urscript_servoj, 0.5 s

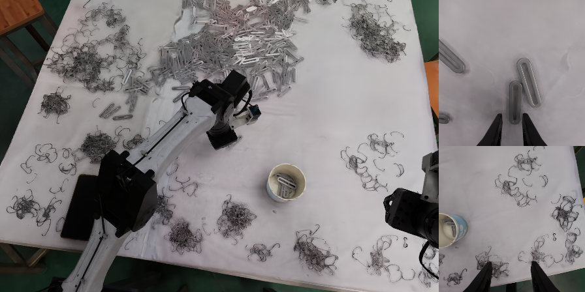R joints -11 74 76 -69 0 0, 283 -339 220, 39 -8 -92, -20 -98 0, 45. L joints -28 146 133 -71 2 30, 453 30 25, 7 -8 -99, -85 -53 -2, 24. Camera 151 2 761, 35 4 -93, 14 -99 1
servoj([-0.2004, 1.2988, 1.3346, -1.1962, 0.0042, -0.0036]) # right
rq_move(134) # right
servoj([-0.4950, 2.5561, 2.3209, -1.2321, 0.0419, 0.5167]) # left
rq_move(191) # left

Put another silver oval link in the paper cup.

rq_move(135) # right
servoj([-0.5001, 2.5953, 2.3397, -1.2581, 0.0232, 0.5158]) # left
rq_move(192) # left
